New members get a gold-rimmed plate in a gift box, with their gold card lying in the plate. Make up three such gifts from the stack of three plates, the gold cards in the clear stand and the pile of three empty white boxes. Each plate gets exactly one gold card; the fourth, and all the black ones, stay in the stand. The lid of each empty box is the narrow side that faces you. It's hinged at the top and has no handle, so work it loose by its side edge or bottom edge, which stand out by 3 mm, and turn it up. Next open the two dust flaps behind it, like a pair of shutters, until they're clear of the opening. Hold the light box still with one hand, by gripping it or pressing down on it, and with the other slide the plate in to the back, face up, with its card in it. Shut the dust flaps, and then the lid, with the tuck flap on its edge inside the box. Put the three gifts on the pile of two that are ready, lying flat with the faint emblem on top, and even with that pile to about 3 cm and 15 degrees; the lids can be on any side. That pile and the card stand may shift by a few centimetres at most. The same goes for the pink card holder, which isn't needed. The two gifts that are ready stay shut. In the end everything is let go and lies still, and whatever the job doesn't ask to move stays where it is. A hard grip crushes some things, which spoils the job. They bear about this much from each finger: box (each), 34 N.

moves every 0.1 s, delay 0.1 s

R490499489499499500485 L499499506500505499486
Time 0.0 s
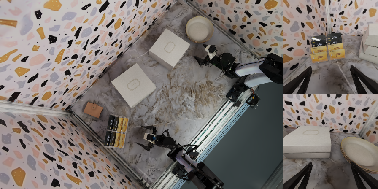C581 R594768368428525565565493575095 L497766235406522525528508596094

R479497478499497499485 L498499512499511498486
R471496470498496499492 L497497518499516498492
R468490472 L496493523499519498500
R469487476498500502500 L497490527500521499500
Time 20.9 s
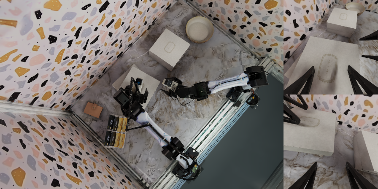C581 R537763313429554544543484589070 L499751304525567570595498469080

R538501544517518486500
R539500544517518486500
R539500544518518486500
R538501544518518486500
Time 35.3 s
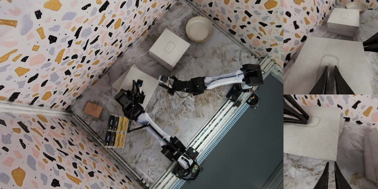C581 R530766313423559525533503594014 L498756305523563574595503468016

R500503481495492499500 L503515494494499497500
R500503481496493499500 L503514494494499497500
R500503481496493499500 L503514494494500497500
R500503481496493499500 L503514494494500497500
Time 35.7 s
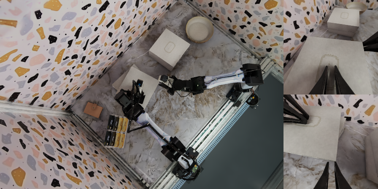C581 R530767313423559523532504595014 L498756305523563574595503468016

R500501484496494499500 L503514494494499497500
R501500485497494499500 L503514495494499497500
R503499486497495499500 L502514495494499497500
R505499487497495499500 L502514495495499497500
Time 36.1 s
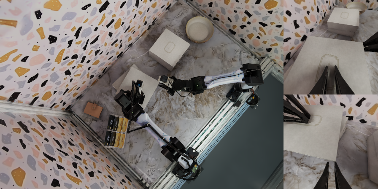C581 R530767311423560521530506595014 L498756304523563574595503468016

R507499487497495499500 L501514495495499497500
R509499486497494499500 L502514495495499498500
R511499487497495499500 L502514496495499498500
R512498488497495499500 L502514496495499498500
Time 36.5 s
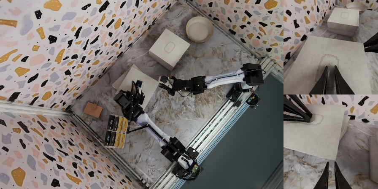C581 R530767310422560517527508596014 L498756304523563574595502468016

R512498489498496499500 L501514496495499498500
R512498489498496499500 L501514496495499498500
R512498490498496499500 L501514497495499498500
R512498495 L501514497495499498500
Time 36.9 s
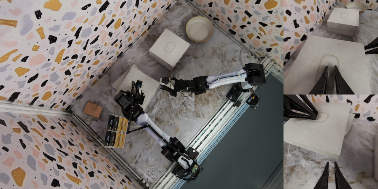C581 R532766306421561510521512597014 L498756304523563574595502468016

R510499500 L501514496495499498500
R508500502 L501514496495499498500
R509499508503504499500 L501514497495499498500
R511498513505507499500 L501514497495499498500
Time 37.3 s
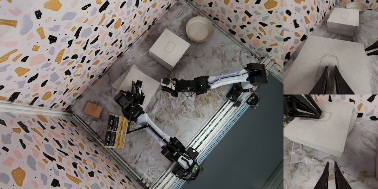C581 R533766305421561508520513597014 L498756304523563574595502468016

R512497516506508500500 L501514497495499498500
R510497515506508500500 L501514497495499498500
R510498516507508499500 L501514496495499498500
R509498517507508499500 L501514497495499498500
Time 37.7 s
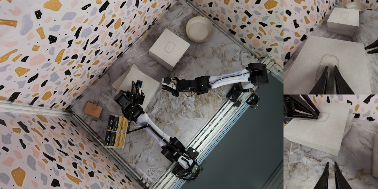C581 R534765307421560512523511597014 L498756304523563574595502468016

R510498518507509499500 L501514497495499498500
R511498519508509499500 L501514497495499498500
R512498518507509499500 L501514497495499498500
R511499515506508499500 L501514497495499498500
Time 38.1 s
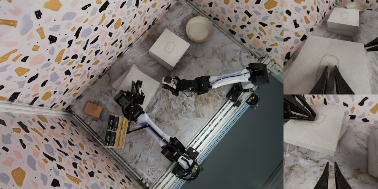C581 R535765309421560517526508596014 L498756304523563574595502468016

R509499513505507499500 L501514497495499498500
R509500511505506499500 L501514496495499498500
R508500510504505499500 L501514497495499498500
R508500509504505499500 L501514497495499498500
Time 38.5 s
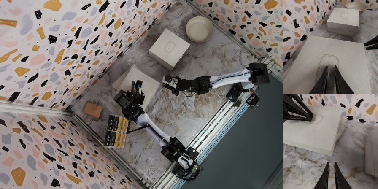C581 R535764310422559519528507596014 L498756304523563574595502468016

R508500509504505499500 L501514497495499498500
R507500508503504499500 L501514497495499498500
R505500505503503499500 L501514497495499498500
R503501502 L501514497495499498500
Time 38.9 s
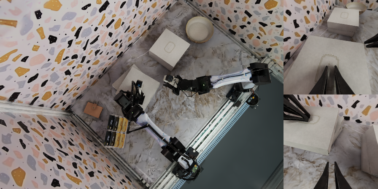C581 R537764312422558523532504595014 L498756304523563574595502468016

R502502501 L501514497495499498500
R502503499 L501514497495499498500
R502503499 L501514497495499498500
R502503499 L501514497495499498500
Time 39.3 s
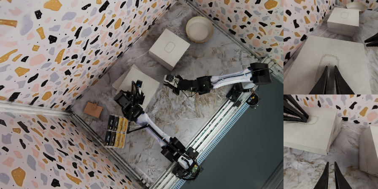C581 R537764313423558525533503594014 L498756304523563574595502468016

R501503499 L501514496495499498500
R501502499 L501514497495499498500
L501514497495499498500
L501514497495499498500
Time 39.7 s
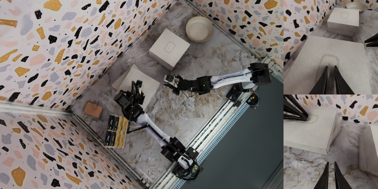C581 R537764313423559525533502595014 L498756304523563574595502468016

R499501500500492503540 L501514497495499498500
R499501500500485506540 L501514496495499498500
R497499499500479510538 L501514496495499498500
R492491501500477514517 L501514497495499498500
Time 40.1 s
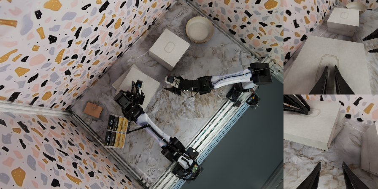C581 R540769312422560518523502597060 L498756304523563574595502468016

R487484499500475517509 L501514497495499498500
R486481495500473518500 L501514497495499498500
R487480494500472518500 L501514496495499498500
R489483493501472518500 L501514497495499498500
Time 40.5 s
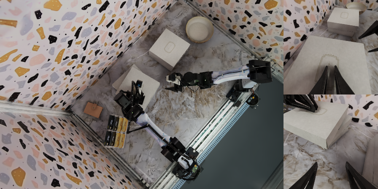C581 R539768314414552500502504600069 L498756304523563574595502468016

R491487493501472517500 L501514497495499498500
R492492492501471517500 L501514497495499498500
R492497492501471515500 L501514497495499498500
R494501492501471514500 L501514497495499498500
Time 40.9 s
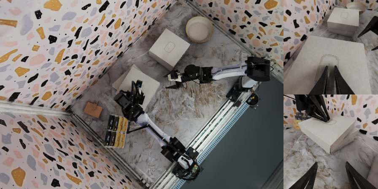C581 R537765314410540480479501598069 L498756304523563574595502468016

R493500490501476511500 L501514497495499498500
R490496489501482510500 L501514496495499498500
R487492490500487509500 L501514497495499498500
R485491492500490508500 L501514497495499498500
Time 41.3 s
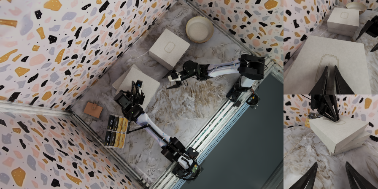C581 R536766312413535465462499593069 L498756304523563574595502468016

R486495495500492506500 L501514497495499498500
R489497497500494505500 L501514497495499498500
R492499498500496504500 L501514497495499498500
R494500499499497503500 L501514497495499498500
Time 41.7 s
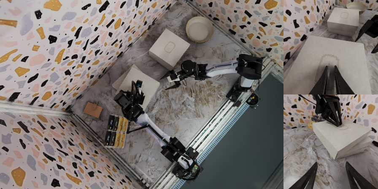C581 R534765311413532462459497591069 L498756304523563574595502468016

R494500499499497503500 L501514497495499498500
R494501500499497502500 L501514497495499498500
R495501500499497502500 L501514497495499498500
R495501500 L501514497495499498500
